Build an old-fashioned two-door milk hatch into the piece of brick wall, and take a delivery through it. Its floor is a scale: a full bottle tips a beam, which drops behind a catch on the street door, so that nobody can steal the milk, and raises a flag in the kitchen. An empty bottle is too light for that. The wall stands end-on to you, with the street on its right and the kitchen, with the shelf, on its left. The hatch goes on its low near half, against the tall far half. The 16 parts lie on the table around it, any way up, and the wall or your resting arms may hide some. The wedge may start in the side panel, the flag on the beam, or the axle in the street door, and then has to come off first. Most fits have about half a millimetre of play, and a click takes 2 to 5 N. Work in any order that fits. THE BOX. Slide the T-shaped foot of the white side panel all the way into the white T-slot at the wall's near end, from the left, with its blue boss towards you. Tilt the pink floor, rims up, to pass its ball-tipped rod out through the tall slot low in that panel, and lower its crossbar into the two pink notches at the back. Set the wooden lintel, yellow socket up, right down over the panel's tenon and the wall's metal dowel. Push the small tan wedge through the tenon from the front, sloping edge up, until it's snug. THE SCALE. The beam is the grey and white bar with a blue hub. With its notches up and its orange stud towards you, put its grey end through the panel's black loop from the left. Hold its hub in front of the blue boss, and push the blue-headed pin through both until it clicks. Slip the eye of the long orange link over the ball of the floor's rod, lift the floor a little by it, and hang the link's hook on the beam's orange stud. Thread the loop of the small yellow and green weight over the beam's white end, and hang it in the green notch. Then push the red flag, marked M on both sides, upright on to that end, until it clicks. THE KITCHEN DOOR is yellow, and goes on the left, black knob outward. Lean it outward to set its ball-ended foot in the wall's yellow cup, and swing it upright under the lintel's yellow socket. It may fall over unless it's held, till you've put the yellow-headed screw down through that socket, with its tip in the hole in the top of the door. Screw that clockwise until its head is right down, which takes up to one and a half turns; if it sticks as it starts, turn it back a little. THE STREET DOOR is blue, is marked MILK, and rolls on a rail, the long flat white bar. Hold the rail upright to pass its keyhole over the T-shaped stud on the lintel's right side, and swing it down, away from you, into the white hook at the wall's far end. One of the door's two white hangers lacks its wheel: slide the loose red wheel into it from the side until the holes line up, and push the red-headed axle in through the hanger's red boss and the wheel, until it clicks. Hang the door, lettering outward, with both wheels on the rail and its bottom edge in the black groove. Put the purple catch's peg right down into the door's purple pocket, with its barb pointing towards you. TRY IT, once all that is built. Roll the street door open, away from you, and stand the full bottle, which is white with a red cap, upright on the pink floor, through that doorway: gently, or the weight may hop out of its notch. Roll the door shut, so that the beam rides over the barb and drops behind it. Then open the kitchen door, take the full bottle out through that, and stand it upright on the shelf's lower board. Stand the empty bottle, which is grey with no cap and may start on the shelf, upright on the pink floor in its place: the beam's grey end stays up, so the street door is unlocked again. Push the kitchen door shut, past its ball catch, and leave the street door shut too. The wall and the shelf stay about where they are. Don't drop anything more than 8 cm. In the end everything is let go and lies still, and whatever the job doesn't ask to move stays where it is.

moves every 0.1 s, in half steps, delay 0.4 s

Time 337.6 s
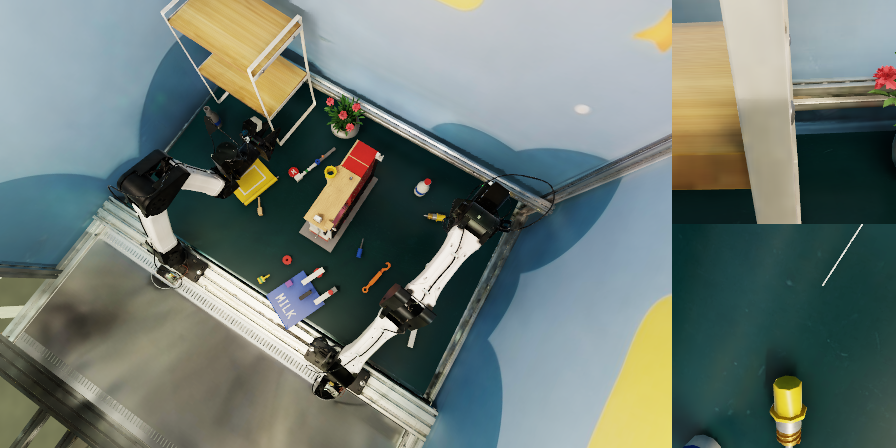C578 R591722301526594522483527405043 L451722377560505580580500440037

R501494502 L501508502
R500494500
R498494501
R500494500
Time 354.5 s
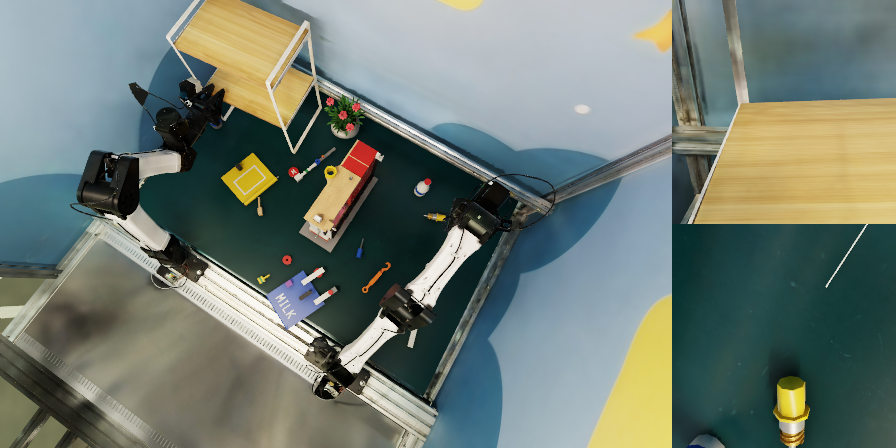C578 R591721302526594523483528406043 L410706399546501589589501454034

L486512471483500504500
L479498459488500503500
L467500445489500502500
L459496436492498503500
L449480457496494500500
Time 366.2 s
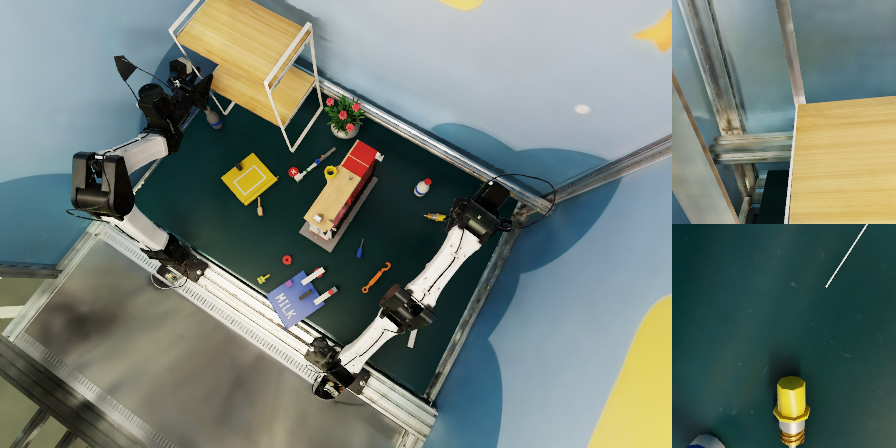C578 R591721302526594523483528406043 L402700408544509589588513455039

L493498500487496473500
L493500500487496475500
L491500501489496479500
L491502501489494483500
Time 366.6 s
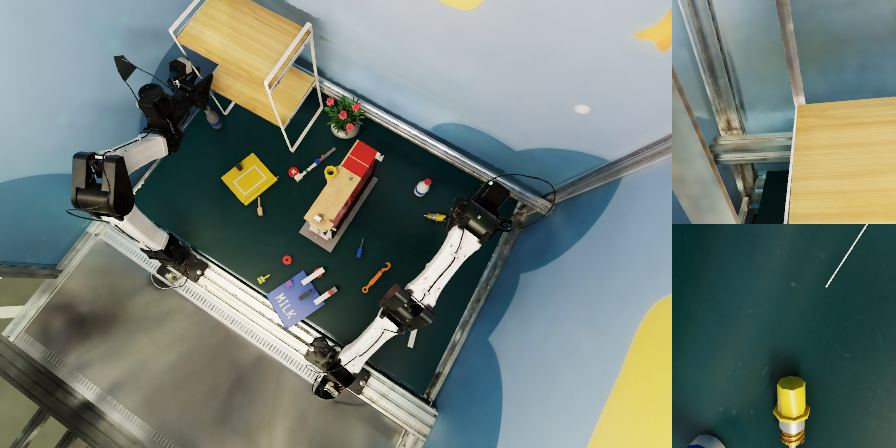C578 R591721302526594523483528406043 L402700408544509589588512455039

L491502501492494488500
L491504501493494493500
L491504501495494496500
L491504501496496498500
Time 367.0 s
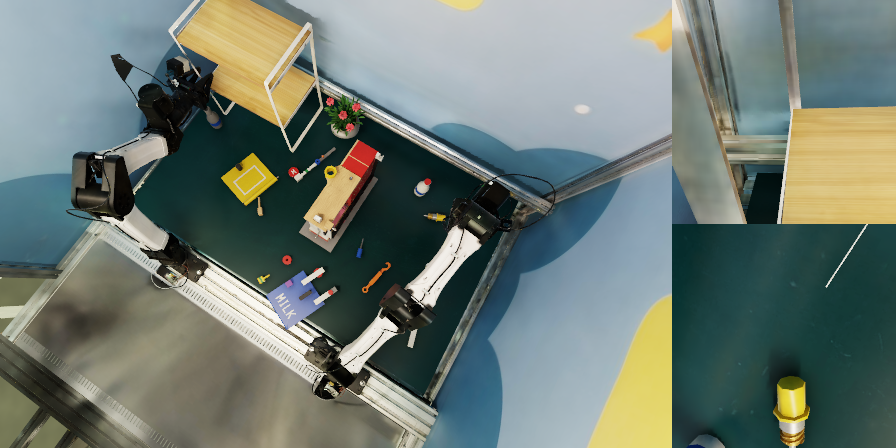C578 R591721302526594523483528406043 L403700408545508589589504454039

L491504501
L493506500
L494504502
L496504500
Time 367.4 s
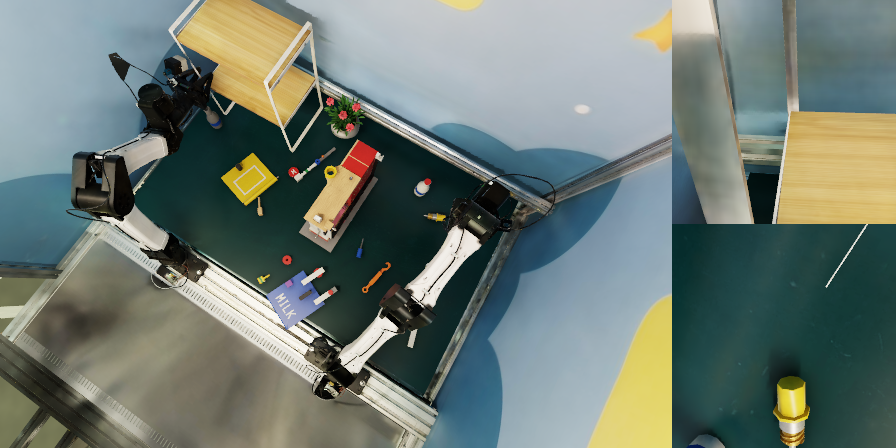C578 R591721302526594523483528406043 L403700408545508589589499455039

L497504499
L497504499
hold
hold
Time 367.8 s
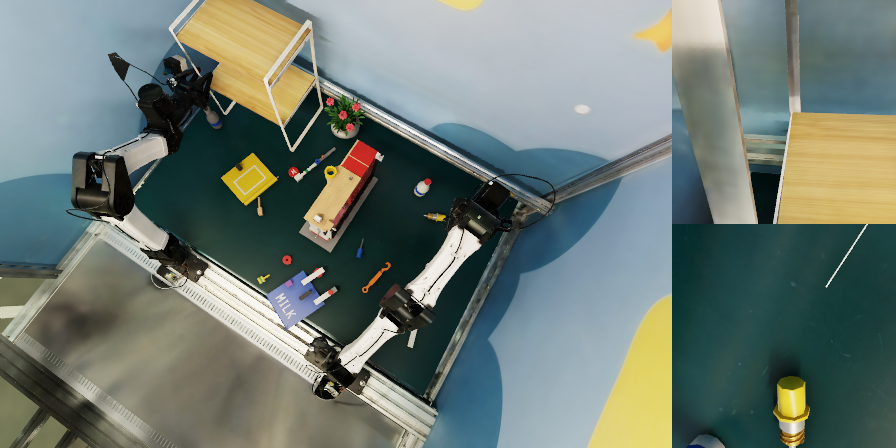C578 R591721302526594523483528406043 L403700408544508589590499456039

hold
hold
R485514502505498504500 L491498486
R469530508508498509500 L484496475
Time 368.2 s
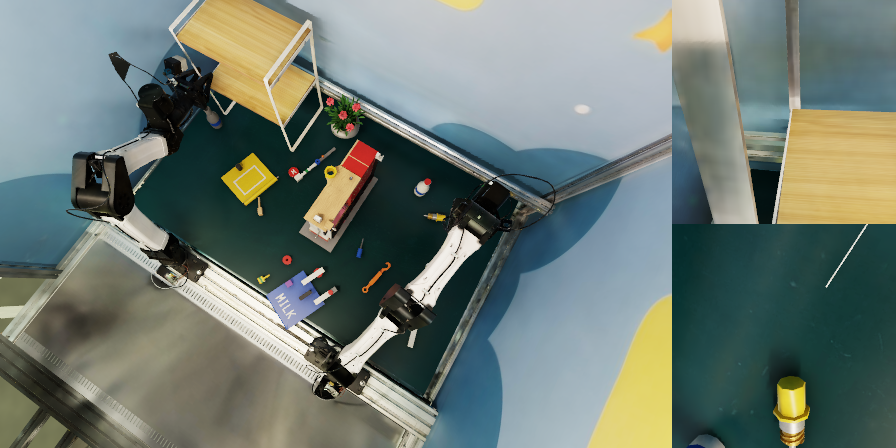C578 R591721302526594523483528406043 L403700408544509589590498456039

R465534508511496510500 L477496460
R479516523515498502500 L477494456
R489500528518498498500 L483494466
R496490527514498496500 L486496471
R498486520510498496500 L488498474
R500486514508500497500 L488500474
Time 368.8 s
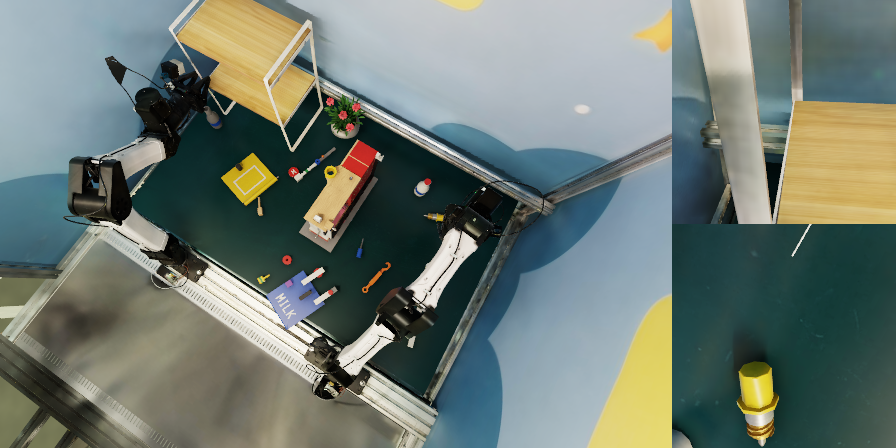C578 R587728299520596521481525405043 L400700404543510590590498457039

R496486509 L491496478
R495488508 L492494479
R496490505 L492496479504500502500
R497494502 L492496479
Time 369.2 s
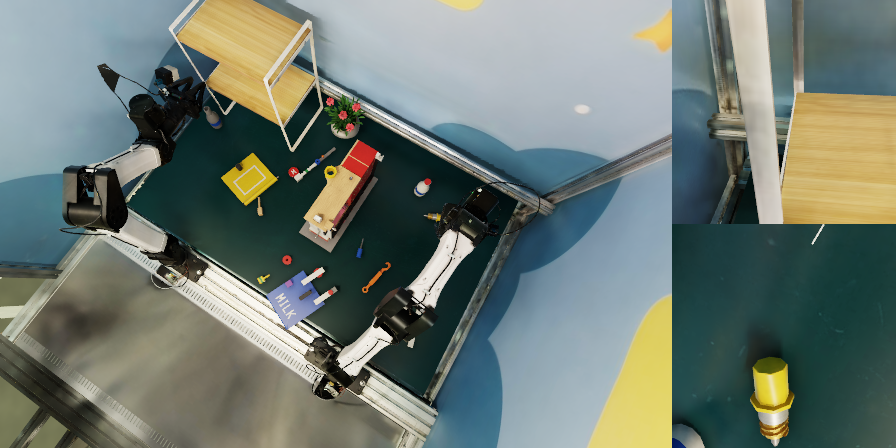C578 R586729301520594526482530406043 L398700399543510590590498457039

L491496482
L494496490
L494498494
L498500497
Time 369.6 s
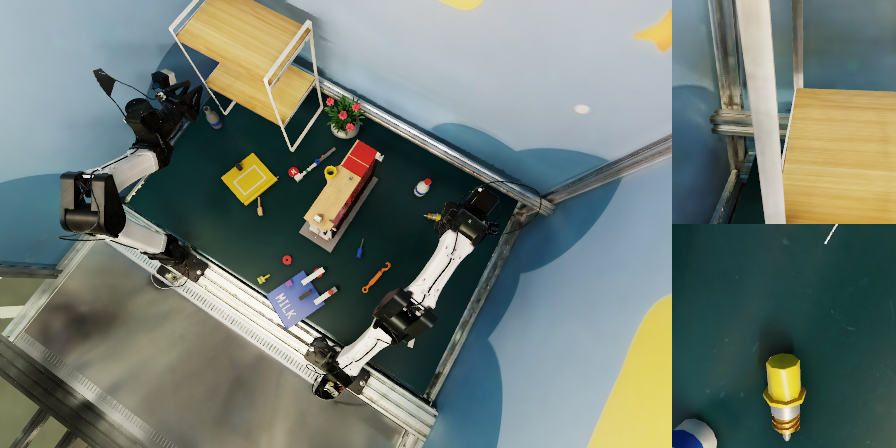C578 R586728302521594528482532407043 L396699396543510590590498457039

hold
hold
hold
hold
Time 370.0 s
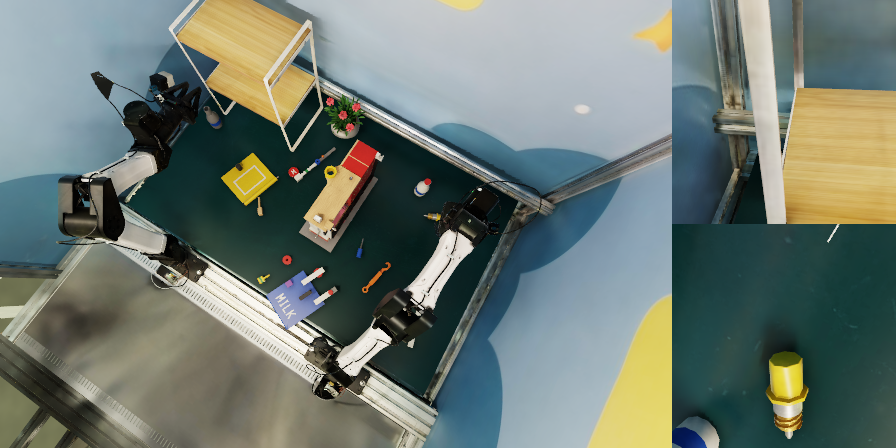C578 R586727302521594528482532407043 L396699395543510590590498457039

L499496498
L500494500
L500496500
hold
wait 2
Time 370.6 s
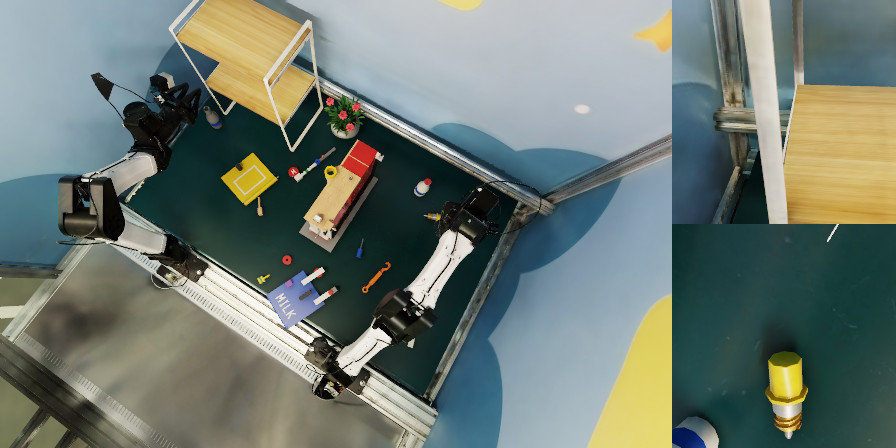C578 R586727302521594528482532407043 L395700394543510590590499457039

hold
hold
R508528512501496497500
R516554525502492496500
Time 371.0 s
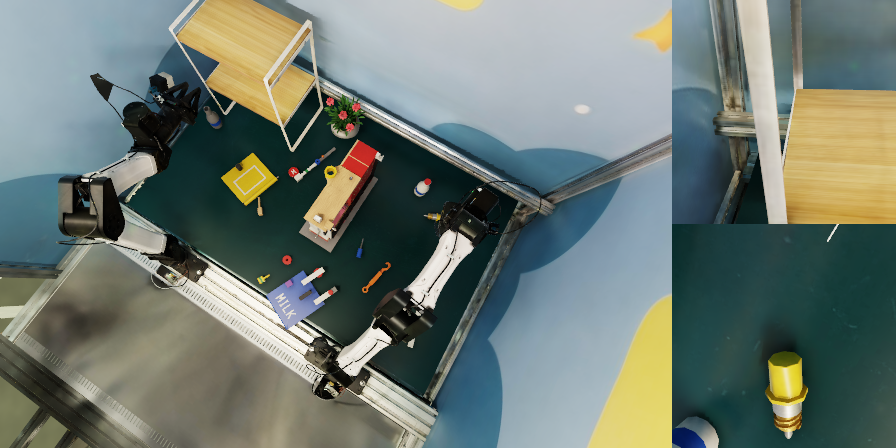C578 R586727302521594528482532407043 L395699394543509590590499457039

R520556528502492496500
R522568531502492496500
R518582529497492499500
R515588524496492500500
R510576520497492502500
R508564516497494502500
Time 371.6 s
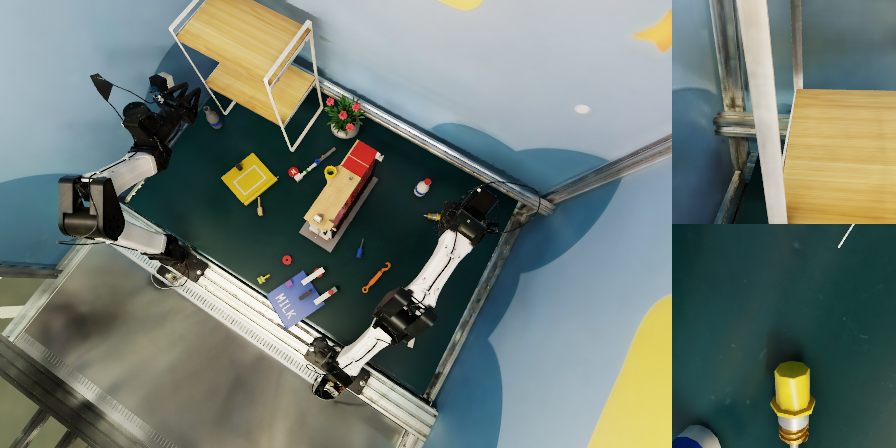C578 R587730304522593530483534407043 L395699394543509590590499457039

R507554515498494501500
R506558513496494500500
R506558513496494500500
R505560511495496503500
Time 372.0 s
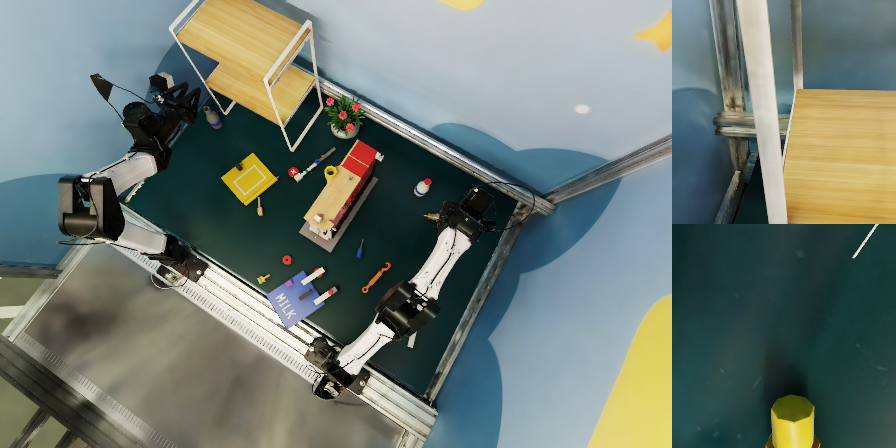C578 R589737306522593530484533407043 L395699394543509590590499457039

R505558511495496503500
R505554511497496502500
R506546513
R506536513
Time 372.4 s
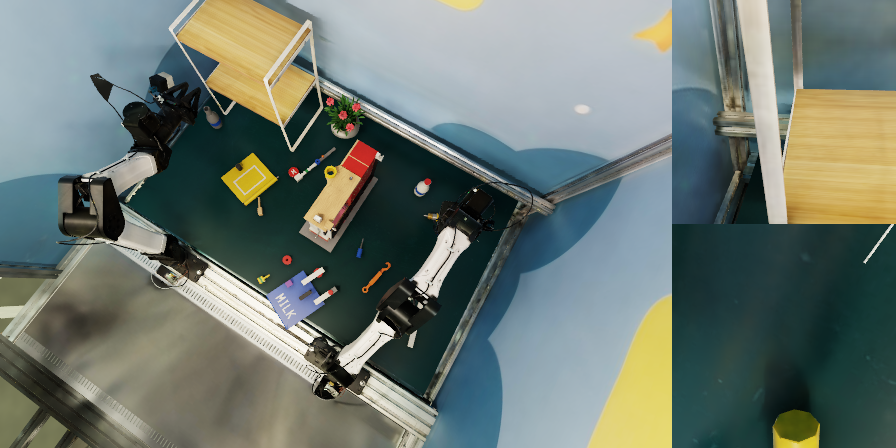C578 R589740307521593530485534407043 L395699394543509590590499457039

R505534511
R504536510
R503536508
R502536506496496500500
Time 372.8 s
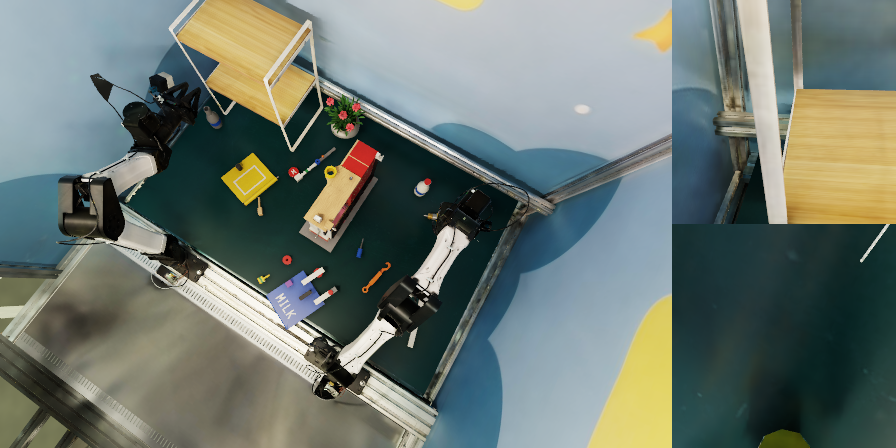C578 R589744307520594529485532407043 L395699394543509590590499457039

R502532506
R502514506
R504496507
R502496503
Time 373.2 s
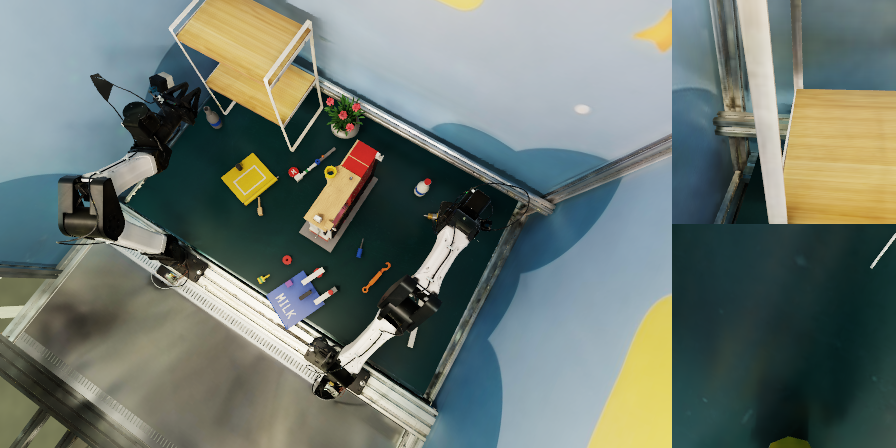C578 R590745308520593529485532407043 L395699394543509590590499457039

hold
hold
hold
hold
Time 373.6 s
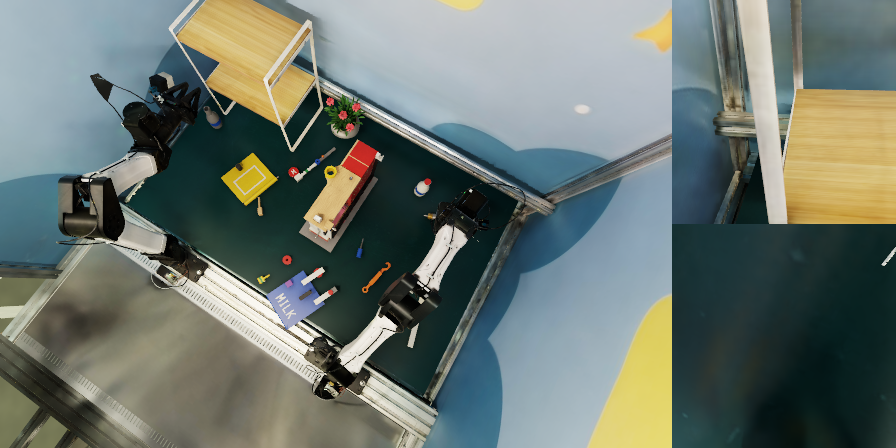C578 R590748308520594529486531406043 L395699394543509590590499457039

R505500497498502501478
R506500494498502501478
R506500494498502501467
R501502490497502502478
R501502490498502501479
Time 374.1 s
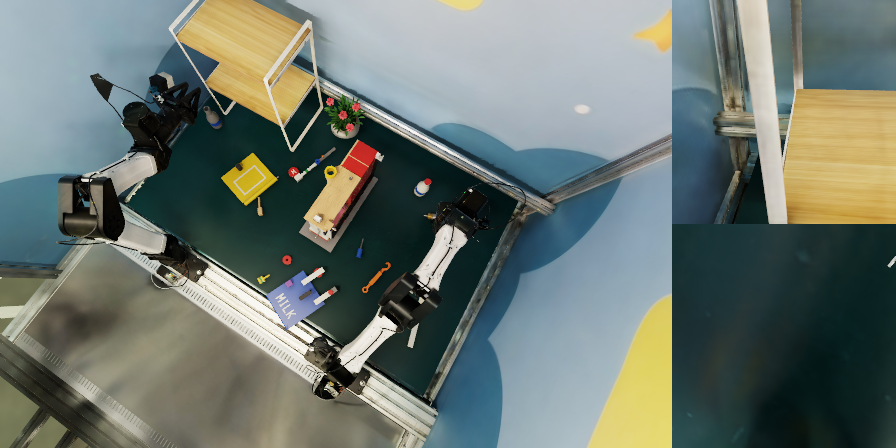C578 R590748309520594529487532406043 L395699394543509590590499457039

R501502490498502501479
R501502490498502501479
R499502491
R499502491
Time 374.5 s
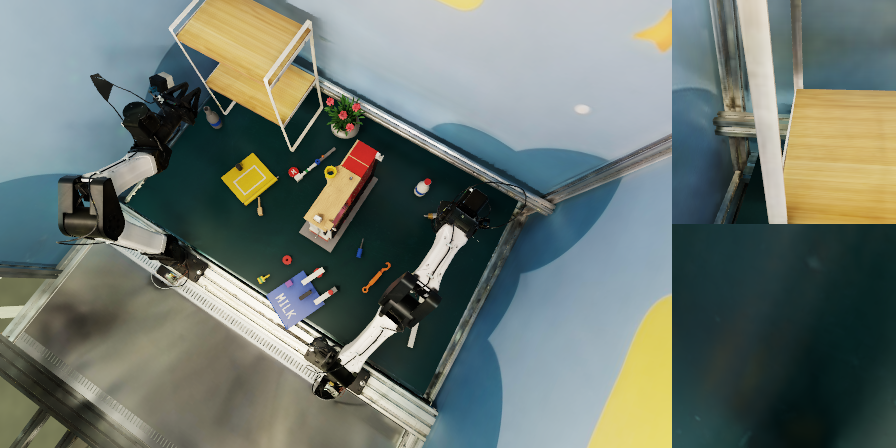C578 R590748309520593529487532406022 L395699394543509590590499457039

R497502492
R498502494
R497502495
R497504495
R497502495
R497502495
R497502495
R497502495
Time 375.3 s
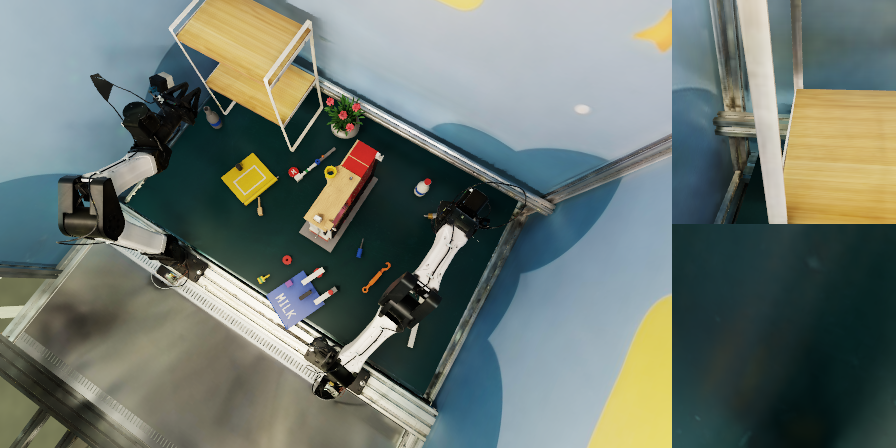C578 R590748309520593530487533406022 L395699394543509590590499457039

R497502495
R497502495
R497502495
R497502495
R498502497
R498476497497500499490 L525504484493514497500
R498452497497500495490 L551508465490526495500
R498440497496498493490 L560508460489530493500
R498414508504496481490 L570504451489536493500
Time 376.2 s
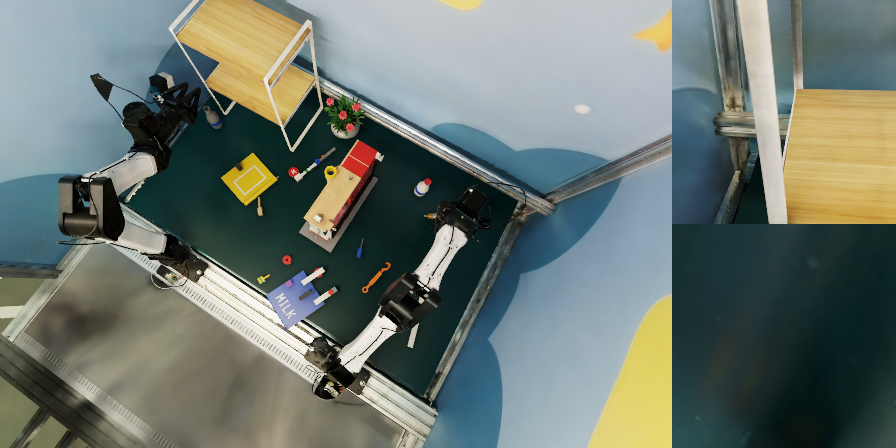C578 R590748309521593530487533406022 L395699394543509590590499457039

R500384522512492466490 L580500447489540490500
R497362533520490457490 L583502445487540491500
R491346541524486452490 L584502442487540491500
R491344541526486451490 L581502441487540491500
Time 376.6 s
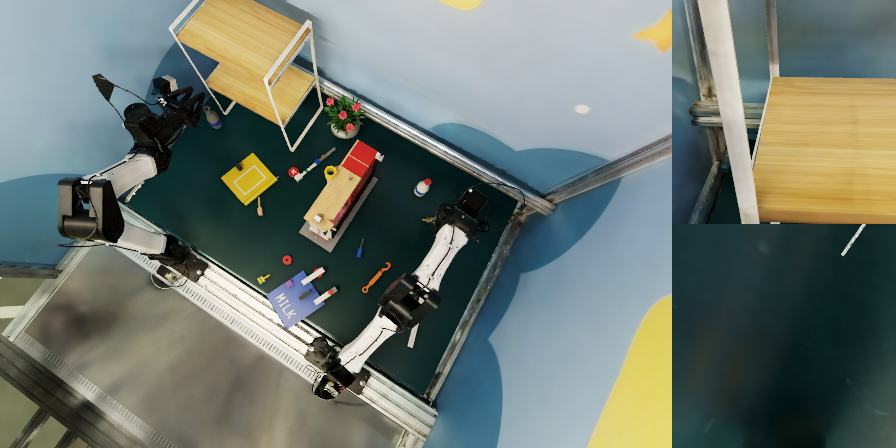C578 R589748306519595524485527405022 L398700392549512587587497451039

R489352535523486450490 L578502441489540490500
R499380532521490458490 L562500451490532492500
R498382530521490458490 L562500451490532492500
R495380529521490458490 L567498448489534490500
